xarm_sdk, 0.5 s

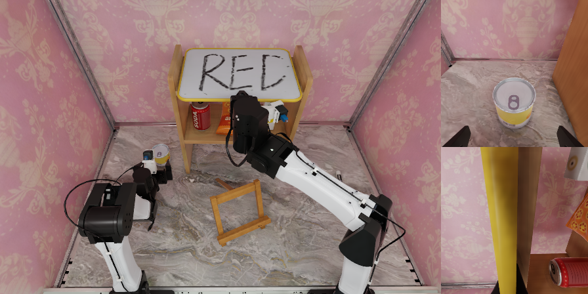R 442 2 435, 100 -2 -3, -3 0 -100, 6. L 464 315 85, 97 2 -23, 2 -100 0, 91. Camera -113 62 882, 63 0 -77, 0 -100 0
right.set_servo_cartesian([442.0, 1.5, 435.0, -91.8, -0.1, -91.0])
right.set_gripper_position(60)
left.set_servo_cartesian([463.5, 314.6, 85.5, 179.2, -76.7, 2.0])
left.set_gripper_position(838)

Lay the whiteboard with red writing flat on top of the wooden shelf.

right.set_servo_cartesian([442.7, 1.7, 436.2, -91.5, 0.2, -91.2])
right.set_gripper_position(417)
left.set_servo_cartesian([463.6, 314.7, 85.5, 178.8, -76.7, 2.4])
left.set_gripper_position(846)
